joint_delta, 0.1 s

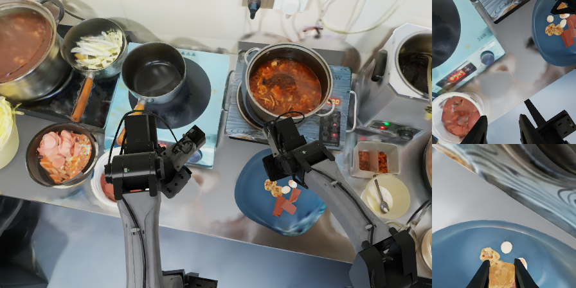R joints 34 116 94 -55 2 3, 366 14 92, 20 11 -97, 51 -86 1, 29. L joints 16 80 89 -85 17 48, 267 257 253, 29 -21 -93, -57 -82 1, 38. Camera 89 139 1018, 32 5 -95, 17 -99 0

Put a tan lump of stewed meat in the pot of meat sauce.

R501483512491502501498 L500500500500500500501
